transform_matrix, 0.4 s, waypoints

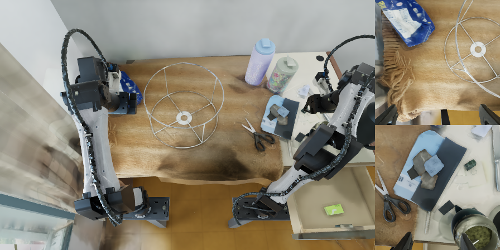R 336 -429 194, 33 6 -94, 8 -100 -4, 55. L 278 270 311, 49 -2 -87, -2 -100 0, 93. Camera -127 36 914, 48 2 -88, 1 -100 -2
right matrix: 0.941 0.076 0.330 0.336 0.058 -0.996 0.064 -0.429 0.334 -0.041 -0.942 0.194; gripper: 0.055
left matrix: 0.873 -0.025 0.487 0.278 -0.020 -1.000 -0.016 0.270 0.487 0.004 -0.874 0.311; gripper: 0.093

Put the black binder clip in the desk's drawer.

right matrix: 0.770 0.491 0.408 0.434 0.428 -0.871 0.240 -0.499 0.473 -0.011 -0.881 0.095
left matrix: 0.873 -0.025 0.487 0.278 -0.020 -1.000 -0.016 0.270 0.487 0.004 -0.873 0.311
